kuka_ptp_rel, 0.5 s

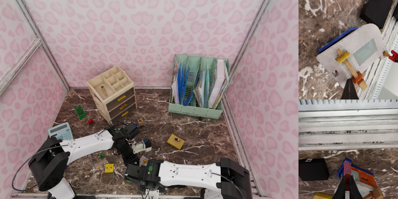R joints 78 86 58 -61 2 -100, 61 -59 93, 3 1 -100, 4 100 1, 9. L joints -46 98 63 -48 29 14, 162 17 85, -28 -41 -87, -82 -37 44, 0. Camera -103 -57 912, 63 2 -77, 1 -100 -1

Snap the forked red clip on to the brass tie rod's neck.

R: PTP_REL {A1 -0.94, A2 -0.12, A3 -0.44, A4 0.75, A5 -0.09, A6 -0.92}
R: GRIP(0.0)
L: PTP_REL {A1 -0.24, A2 1.53, A3 -1.66, A4 -2.54, A5 -2.95, A6 0.02}
